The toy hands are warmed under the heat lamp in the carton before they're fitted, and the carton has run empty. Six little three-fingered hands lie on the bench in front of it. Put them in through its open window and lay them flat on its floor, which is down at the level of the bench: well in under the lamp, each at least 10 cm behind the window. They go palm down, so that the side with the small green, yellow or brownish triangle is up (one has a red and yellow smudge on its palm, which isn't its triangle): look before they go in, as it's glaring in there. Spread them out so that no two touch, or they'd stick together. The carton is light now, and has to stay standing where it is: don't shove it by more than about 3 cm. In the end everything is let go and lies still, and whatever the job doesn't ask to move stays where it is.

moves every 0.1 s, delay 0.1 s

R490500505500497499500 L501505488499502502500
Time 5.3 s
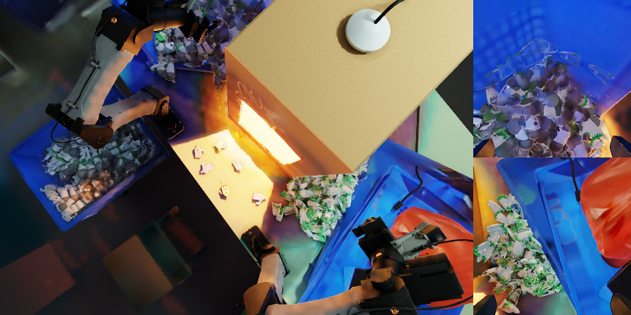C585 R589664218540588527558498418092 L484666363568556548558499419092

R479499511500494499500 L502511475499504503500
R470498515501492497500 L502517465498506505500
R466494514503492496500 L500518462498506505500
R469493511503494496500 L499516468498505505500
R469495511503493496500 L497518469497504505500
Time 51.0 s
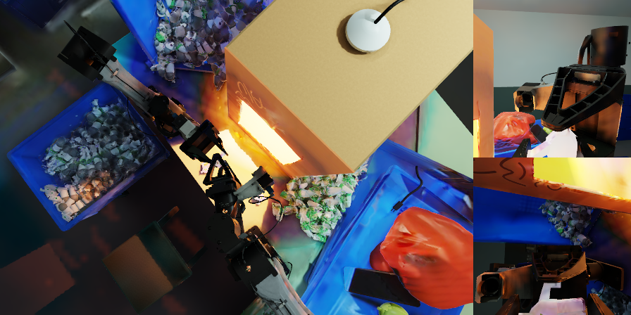C585 R491662265484530594525593475053 L492660263563451440431500428036

R500499500500500500490
R500499500500500500490
R500499500500500500490
R500499500500500500495
R500499500500500500495 L500499500499500500520
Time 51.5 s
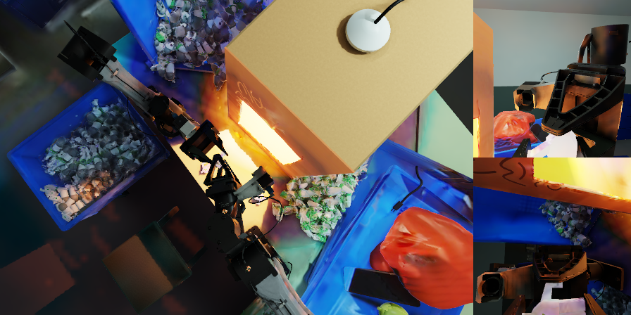C585 R491662265484530594525593475046 L493660263563451440431500428036

R500499500500500500495 L500499500499500500520
R500498500500500500505 L500499500499500500512
R500497500
R506494496
R512492493
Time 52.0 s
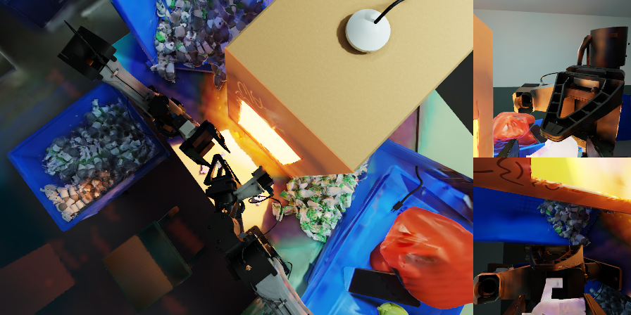C585 R491663265484531594526593473046 L492660263563451440431500428054

R519494484502498497500
R523497477502496494500
R520516480500494487500
R515537489497493481500
R508538496495493483500
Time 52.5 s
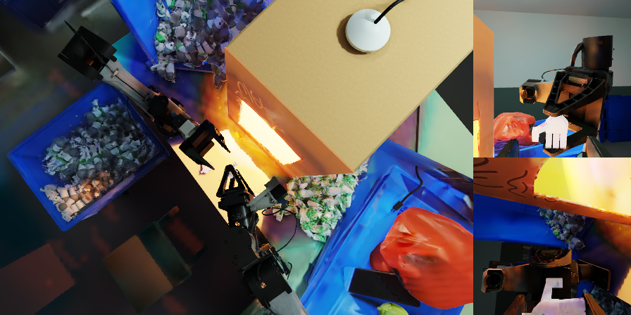C585 R499662259484531594533591476046 L492659263563450440431500428054

R505541504494494482500 L497502502
R504540510494494482500 L495504505
R505539512495495483500 L495507505
R505541516494495482500 L493507504501501500500
R507541518493495482500 L492508502502502501500
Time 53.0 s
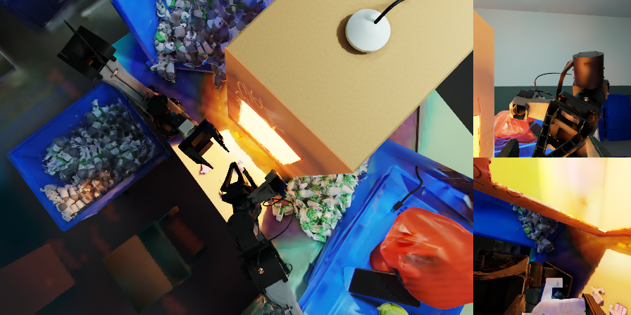C585 R502676262488541591553580472046 L491661263563451440431499428054

R508541518493496482500 L491509501503503501500
R510542518493495482500 L493511492504505503500
R512541519493495482500 L494513484506507505500
R513541519493495483500 L493513479507508505500
R516540520493495482500 L492510475507509504500
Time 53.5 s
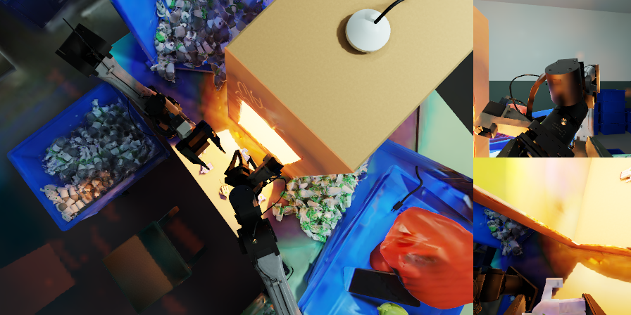C585 R506691271495550586570564467046 L489665262563456436428498430054

R519538520493496482500 L492508471507509504500
R521535521493496482500 L493505470508509503500
R523531522494496481500 L493503470508508503500
R525525525496496481500 L492503470508509503500
R525519527497497482500 L491503471508508502500
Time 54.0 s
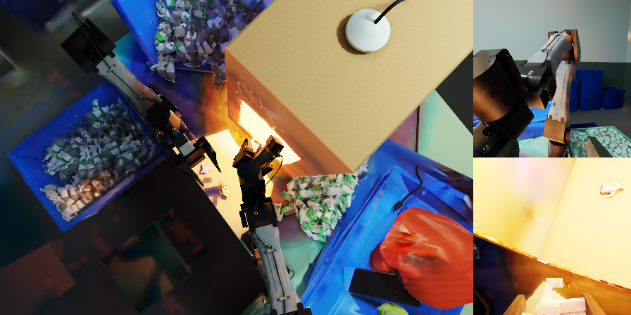C585 R514705281505558582583543464046 L485672250557470423419497441054

R524514530498498480500 L488504469509509502500
R524507535500500478500 L485507466510510503500
R520500529502501481500 L489502474507507501500
R520504528501503482500 L488502475507506501500
R519509531501505482500 L485505474509507502500
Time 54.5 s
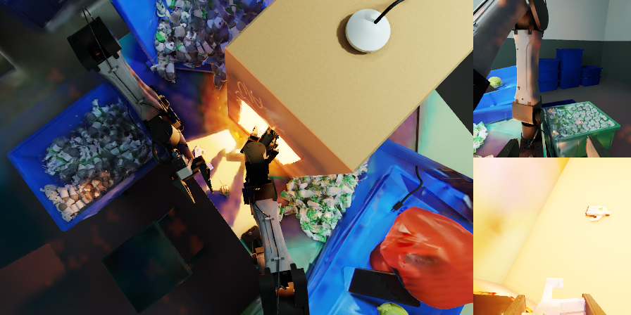C585 R521713292517558579591521465046 L479678238547486413412497453054

R518509529501506485500 L486502477507506501500
R521511528499505488500 L486499479506506500500
R525507532499505491500 L485501480507506500500
R527506538500505493500 L482503478508507500500
R520503527501503495500 L489497485505504499500
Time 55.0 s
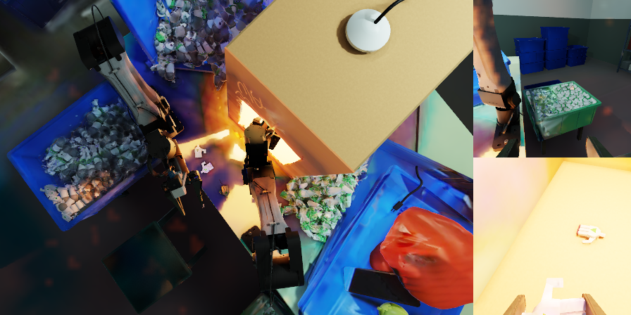C585 R528720304528557577592506462046 L471685229537501407407496463054

R517504527500501496500 L488497485505504499500
R518505532499500497500 L485499484506505499500
R521509539498499497500 L479501481507507499500
R514508526 L487498487505505499500
R507512526497496498500 L485499487506505499500
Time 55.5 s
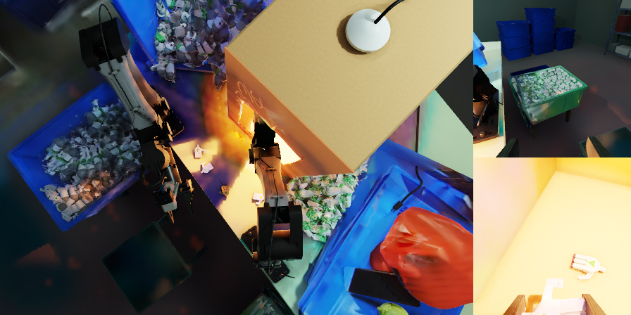C585 R535724316533558575592500460046 L463689223529512405404497471054

R503513532496494498500 L481500485507506499500
R503515536496493499500 L477501483507507499500
R505518534496491499500 L474502484508508499500
R505517533496490499500 L471504484510509499500
R503513527497491500500 L477500487507507498500
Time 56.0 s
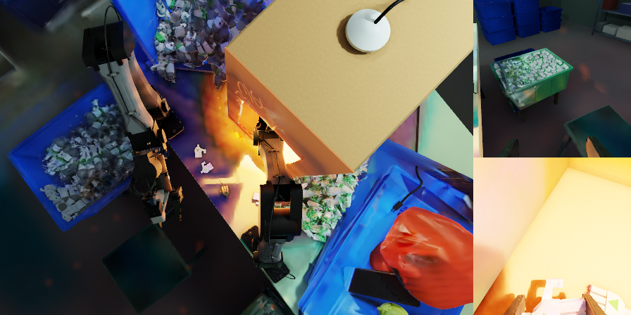C585 R537730328529561573594495467046 L452694218518526405402498481054

R501513516499493500500 L480498488505506498500
R499512508500496501500 L482498490505506498500
R499511505 L482499491506506498500
R501511504 L485497492504505498500
R501507504 L491494493502503498500
